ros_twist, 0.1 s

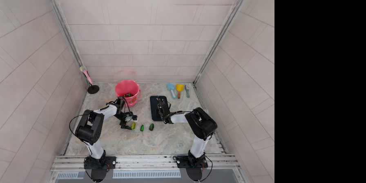R 405 -144 21, 75 4 -66, -6 100 -1, 27. L 253 99 54, -15 -64 -75, 96 -26 4, 86. Camera -127 66 892, 65 -1 -76, -1 -100 0

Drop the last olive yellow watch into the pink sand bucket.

right_twist: {linear: {x: 0.000, y: 0.000, z: 0.000}, angular: {x: 0.00, y: 0.00, z: 0.00}}
right_gripper: {position: 0.027}
left_twist: {linear: {x: -0.011, y: -0.012, z: -0.028}, angular: {x: 0.04, y: 0.09, z: -0.04}}
left_gripper: {position: 0.086}
